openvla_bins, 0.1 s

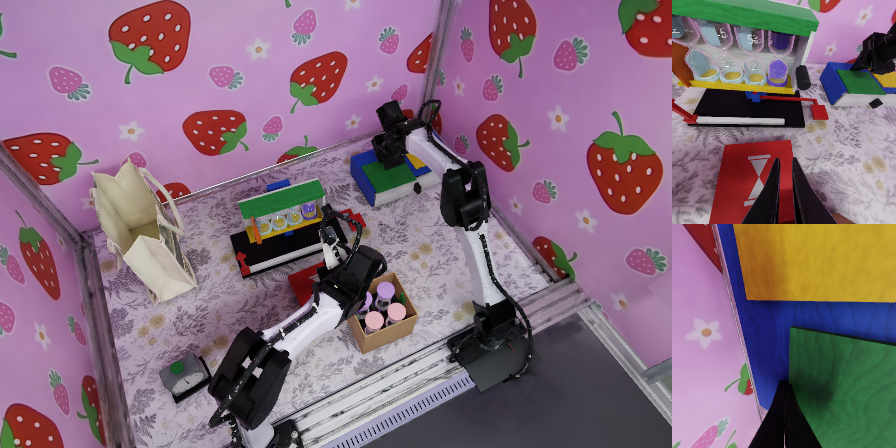R 137 -200 1343, -19 12 97, 35 93 -5, 0. L -6 78 1075, -22 -38 90, 93 -35 7, 13. Camera 1096, -1 -56 -83

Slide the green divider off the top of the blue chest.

128 127 128 128 128 128 0 122 137 122 120 132 124 0
